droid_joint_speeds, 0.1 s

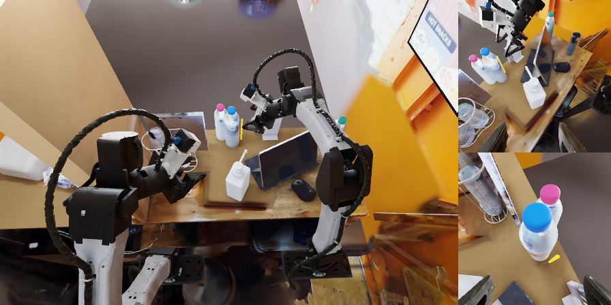R joints 10 112 100 -48 -40 -46, 447 -43 201, 26 70 -66, 92 -38 -4, 86. L joints -6 55 87 -78 37 32, 178 112 373, 50 -65 -57, -79 -61 0, 51. Camera -83 34 894, 49 0 -87, -3 -100 -2

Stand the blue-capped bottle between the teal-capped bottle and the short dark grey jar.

[0.04, 0.03, -0.02, 0.06, 0.01, 0.03, 0.06, 0.00, 0.00, 0.00, 0.00, 0.00, 0.00, 0.44]
